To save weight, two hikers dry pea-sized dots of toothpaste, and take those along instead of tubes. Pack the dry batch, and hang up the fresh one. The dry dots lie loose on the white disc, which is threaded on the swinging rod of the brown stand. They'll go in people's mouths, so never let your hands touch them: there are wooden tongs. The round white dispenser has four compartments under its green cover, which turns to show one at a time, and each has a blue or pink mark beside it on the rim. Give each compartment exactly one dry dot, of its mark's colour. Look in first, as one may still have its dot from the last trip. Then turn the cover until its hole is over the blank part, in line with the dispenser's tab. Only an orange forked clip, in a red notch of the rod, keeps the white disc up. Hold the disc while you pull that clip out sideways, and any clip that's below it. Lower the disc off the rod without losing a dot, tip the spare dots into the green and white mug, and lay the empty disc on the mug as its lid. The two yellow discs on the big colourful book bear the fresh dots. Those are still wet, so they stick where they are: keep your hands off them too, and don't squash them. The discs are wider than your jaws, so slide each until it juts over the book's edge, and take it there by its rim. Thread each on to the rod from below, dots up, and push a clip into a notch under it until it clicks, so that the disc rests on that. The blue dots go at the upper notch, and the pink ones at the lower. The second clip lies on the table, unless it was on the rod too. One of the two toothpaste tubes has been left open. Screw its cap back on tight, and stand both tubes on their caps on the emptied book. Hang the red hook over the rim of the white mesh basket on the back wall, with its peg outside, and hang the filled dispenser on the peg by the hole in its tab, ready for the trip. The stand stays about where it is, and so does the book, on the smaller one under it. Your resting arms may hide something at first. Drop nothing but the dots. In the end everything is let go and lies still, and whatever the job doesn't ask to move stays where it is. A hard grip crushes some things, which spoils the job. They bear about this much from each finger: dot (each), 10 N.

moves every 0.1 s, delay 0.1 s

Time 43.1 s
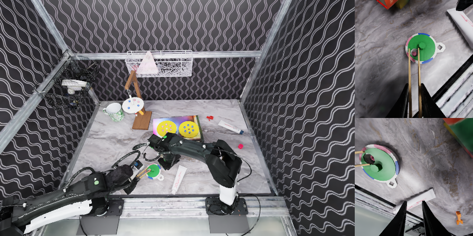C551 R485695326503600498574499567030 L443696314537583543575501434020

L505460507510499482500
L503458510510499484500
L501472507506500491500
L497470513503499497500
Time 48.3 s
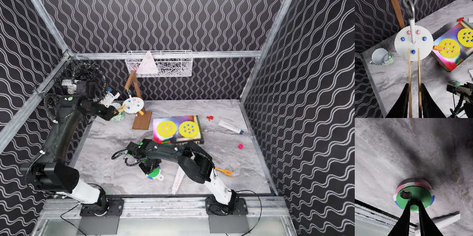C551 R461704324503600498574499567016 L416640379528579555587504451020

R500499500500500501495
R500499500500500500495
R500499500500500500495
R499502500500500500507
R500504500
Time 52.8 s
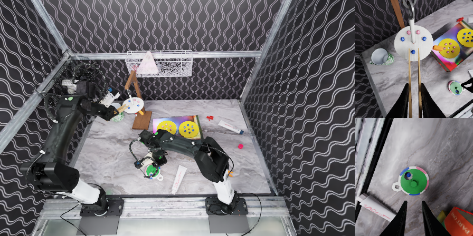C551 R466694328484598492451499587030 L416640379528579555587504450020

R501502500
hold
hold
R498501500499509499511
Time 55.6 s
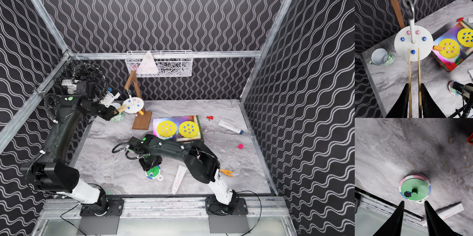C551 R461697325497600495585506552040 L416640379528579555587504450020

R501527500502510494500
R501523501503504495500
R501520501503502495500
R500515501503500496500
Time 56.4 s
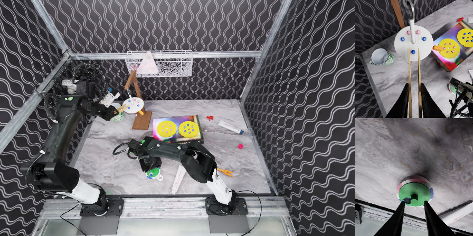C551 R460702324499600495591503541037 L416640379528579555587504450020

R502507501502499497494
R501502502501500499494
R500500502501500500494
R500499501500500500494
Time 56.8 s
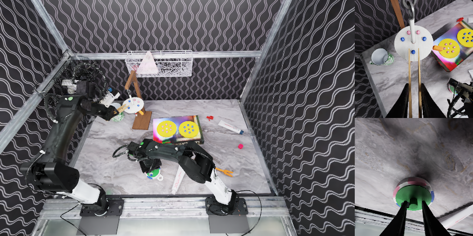C551 R461704324502600497591500542028 L416640379528579555587504450020

R500499501500500500494
R500499500500500500494
R500499500500500500494
R500499500500500500494
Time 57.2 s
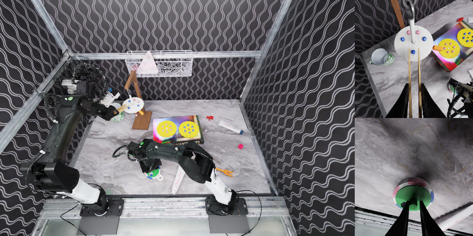C551 R461704324502600497591499542020 L416640379528579555587504450020

R500499500500500500494
R500499500500500500494
R500499500500500500495
R500499500500500500495
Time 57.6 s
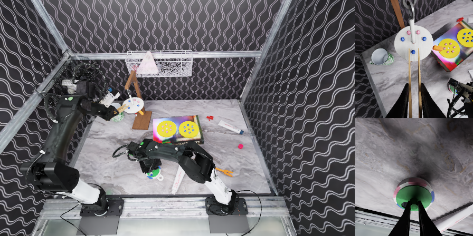C551 R461704324502600497591499542015 L416640379528579555587504450020

R500499500500500500495
R500502500500500500507
R500504500
R500504500500484500500
R500504500500468500500
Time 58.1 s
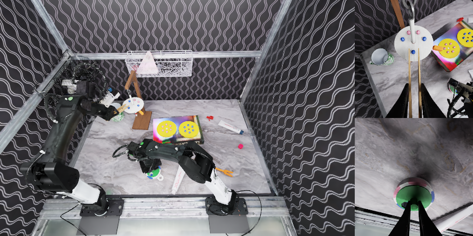C551 R461704324502600497590499543015 L416640379528579555587504450020

R500504500500454500500
R500504500500447500500
R500504500500443499500
R500504500500442499500
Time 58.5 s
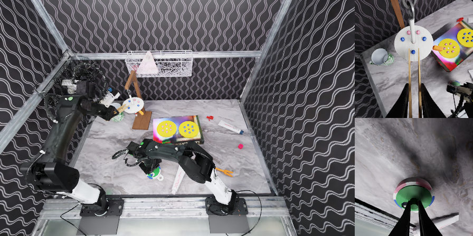C551 R461704325503600498567499574015 L416640379528579555587504450020

R500504500500441499500
R500504500500440499500
R500504500500440499500
R500504500500440499500
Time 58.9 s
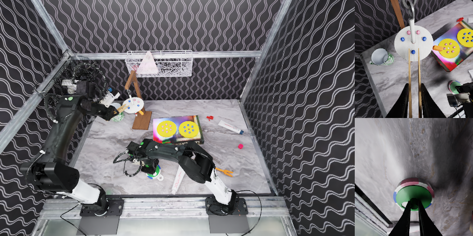C551 R461704325503600500519499598015 L416640379528579555587504450020

R500504500500440499500
R500504500500440499500
R500504500500440499500
R499504500499440499500
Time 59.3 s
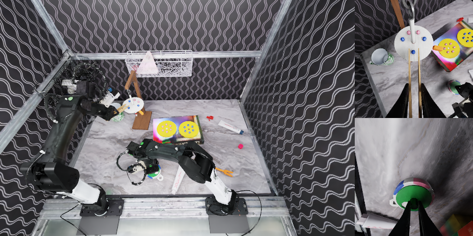C551 R461704325503600502464499593015 L416640379528579555587504450020

R499504500499439499500
R499504500499439499500
R500504499499440499500
R500504498499440499500
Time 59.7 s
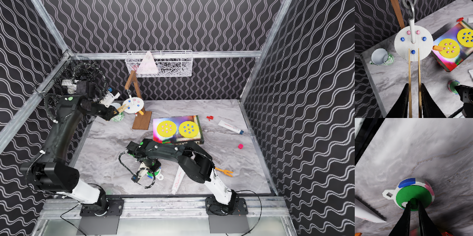C551 R460704326501600504420499560015 L416640379528579555587504450020

R500504498499456499500
R500504498499472500500
R500504498499485500515
R500504498499491500515
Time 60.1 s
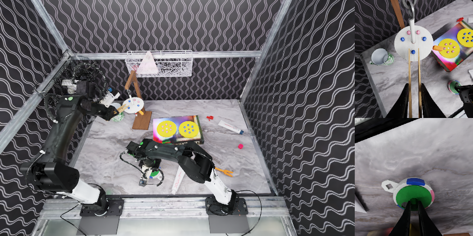C551 R460704326500600505403499525018 L416640379528579555587504450020

R501504498498495500510
R501504497498496499500
R502504497498498499500
R502503497
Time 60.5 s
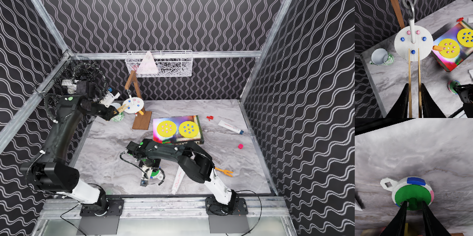C551 R460705326500600505402499519030 L416640379528579555587504450020

R502488502494500501500
R503474506489500502500
R504466513483500503500
R507465521478501504500
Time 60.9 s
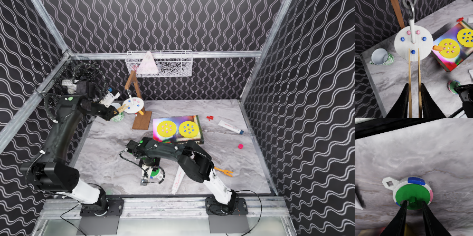C551 R459702327498600500401498517030 L416640379528579555587504450020

R511479512481500501500
R512491498486499498500
R510496487490498497500
R503495485493498499500
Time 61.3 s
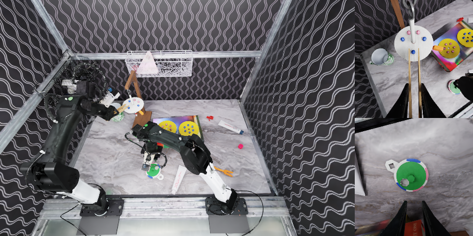C551 R461696335496599486402498519030 L416640379528579555587504450020

R500494490496499500500
R500495492497500500500
R499495494
R499496497
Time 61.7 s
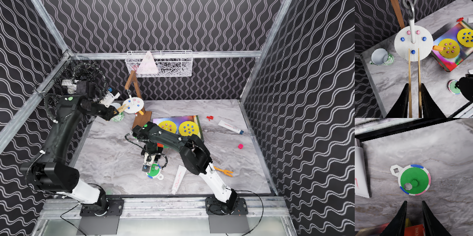C551 R462696333496599483402499518030 L416640379528579555587504450020

R499497499
hold
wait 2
R514499495502501499500 L500502501499501499500
R528499490504502499500 L500504502
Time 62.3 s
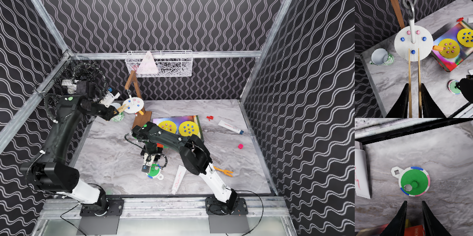C551 R462696332496598482402500518030 L416640379528579555587504450020

R533497488505502499500 L500505502
R532489492509502502500 L500504501
R529488496512502504500 L500503501
R530493496511502502500 L500503500
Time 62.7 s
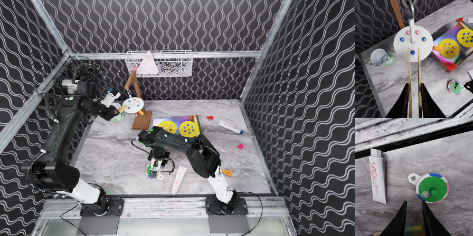C551 R475696325500598482402504519030 L416640379529579555587503450020

R532496496511502502500 L500507501498501500500
R533498496512502502500 L500511502497501500500
R532499496511502501500 L500512503496501500500
R532497496512503501500 L499514503496501500500
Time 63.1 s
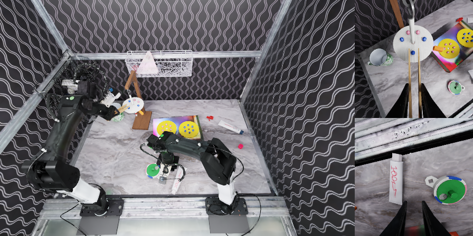C551 R485695320501599487402504520030 L416641380529579554587502450020

R533498496512503502500 L500514503496501500500
R533500495511503501500 L500512502497501500500
R534499495511502501500 L500509501
R534500495511502501500 L499507500
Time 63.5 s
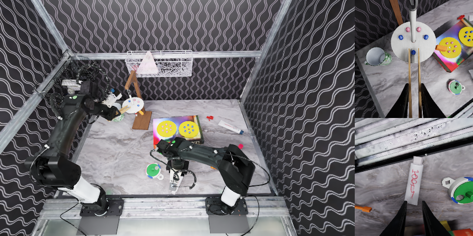C551 R496695315501600493402502522030 L416644381529581551586501450020

R533501495510502500500 L499506499
R521500500509502500500 L499506499
R509500505507502500500 L499506499
R503502507505502500500 L499506499
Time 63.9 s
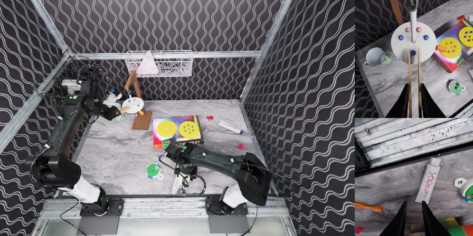C551 R505694312500600499403500523030 L416644381529581551586501450020

R503503506505501500500 L499506499
R503503506504501500500 L499505499
R503503505504501500500 L499503499
R502501505504501500500
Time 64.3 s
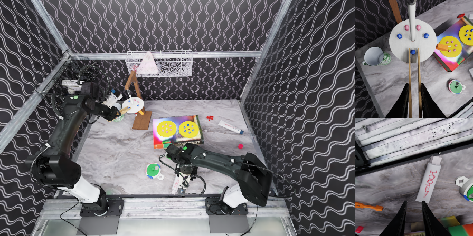C551 R506695313501600500403501524030 L417646381530581550586500449020

R501500504503501501500
R500499503 L500500500500500500495
L500500500500500500495
L500500500500500500495
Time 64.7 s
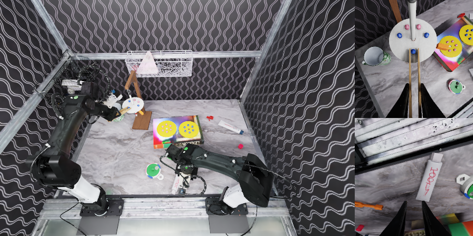C551 R506695314500600503403499524030 L416646381530581550586500449018

hold
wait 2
L500486494504500500500
L500472488508500500500
L499472489508500500500
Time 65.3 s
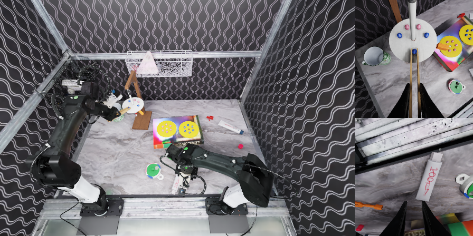C551 R506695314500600504403499524030 L416646381530581550586500449017

L497466478510500500500
L495466469511500500500
L496474472508500500500
L505487469504501502500
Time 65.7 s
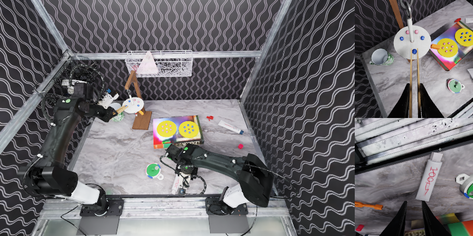C551 R506695314500600504403499524030 L415638375529577557586505449017

L513502467499502503500
L517515461494502504500
L512509470496500503500
L510509470496499504500
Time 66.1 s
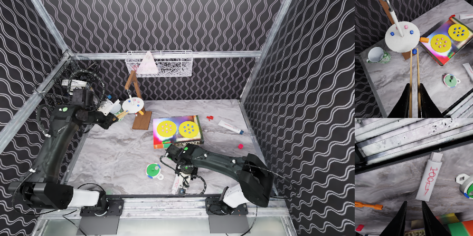C551 R506695314500600504403499524030 L420639366531578555584506446017

L510512469496498504500
L514519463494499505500
L510513470495498504500
L508513472496497505500
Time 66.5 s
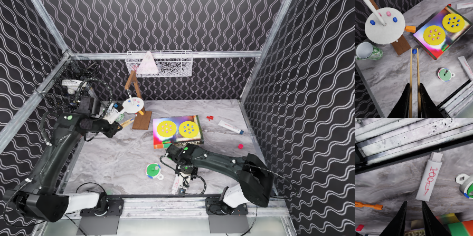C551 R506695314500600504403499524030 L425645357530581550582505443017

L508516471495497505500
L511522465494498506500
L506515473496497505500
L505515474496497505500
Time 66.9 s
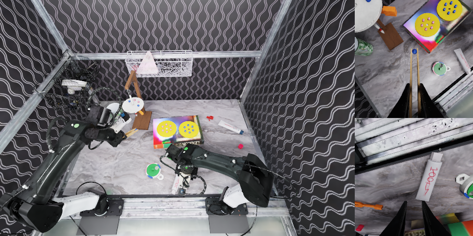C551 R506695314500600504403499524030 L431651348528586543580504440017

L506517473496497505500
L510522467495498505500
L506515474497497504500
L504514475497496504500
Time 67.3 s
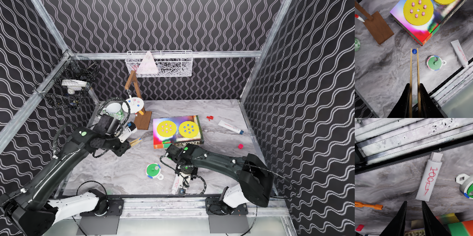C551 R506695314500600504403499524030 L436659339526589537577503437017

L505516474497496504500
L508522468495497505500
L505516476497497504500
L504515478497496504500
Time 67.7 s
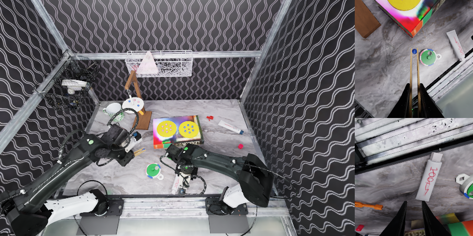C551 R506695314500600504403499524030 L441666330524592530575502434017

L505517477497496504500
L508522471496498505500
L505516478498497503500
L506516481499496503500
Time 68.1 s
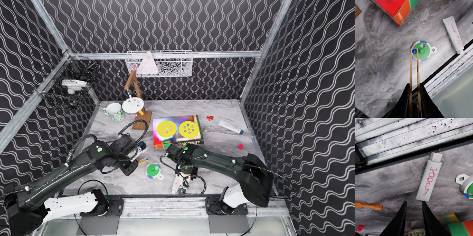C551 R506695314500600503403499524030 L445674319520596521573500432017

L507516484499496503500
L508518483499497503500
L507517486499497503500
L503510493500496502500
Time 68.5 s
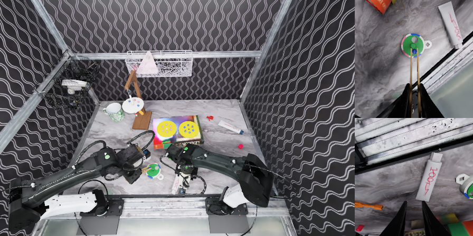C551 R506695314500600503403499524030 L448680314518597518572499431017

L502508501502496502500
L502507507503496501500
L502510508503497502500
L502509508503497502500
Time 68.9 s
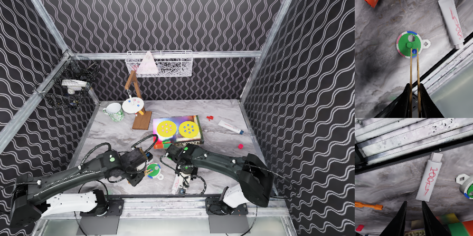C551 R506695314500600503403499524030 L450683313518597516573498432017

L502507508503498502500
L501505507503498501500
L501505507503498502500
L500506507503498502500
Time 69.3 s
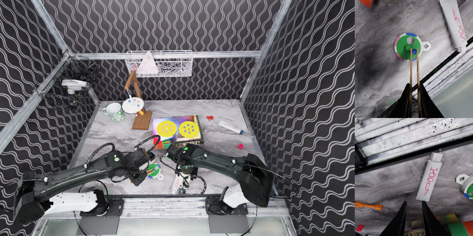C551 R506695314500600503403499524030 L452686314518597516573498432017

L499504506502498502500
L497502505503498502500
L496500504503498502500
L495500503502498502500
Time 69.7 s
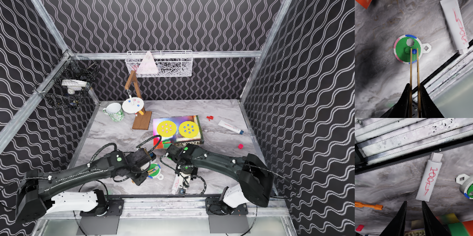C551 R506695314500600503403499524030 L453687315518597517574498432017

L494500503502498502500
L494500502502498502500
L495499502502499502500
L496499502
